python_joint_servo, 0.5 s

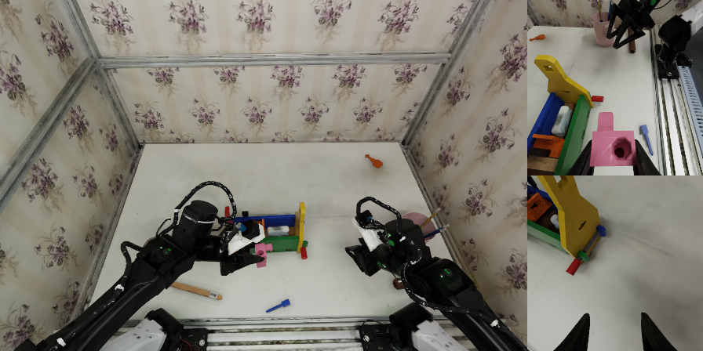R joints 23 36 33 -42 -5 -4, 198 -201 152, 62 37 -69, 50 -86 -1, 47. L joints -34 52 42 -30 40 29, 160 67 212, 14 -86 -50, -99 -15 -2, 34. Camera -149 59 875, 64 -2 -77, -2 -100 0
right.servo_j([0.396, 0.625, 0.574, -0.736, -0.092, -0.070])
right.gripper.move(0.047)
left.servo_j([-0.592, 0.905, 0.737, -0.521, 0.691, 0.504])
left.gripper.move(0.034)

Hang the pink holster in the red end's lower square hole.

left.servo_j([-0.193, 1.065, 0.913, -0.990, 0.992, 1.069])
left.gripper.move(0.021)
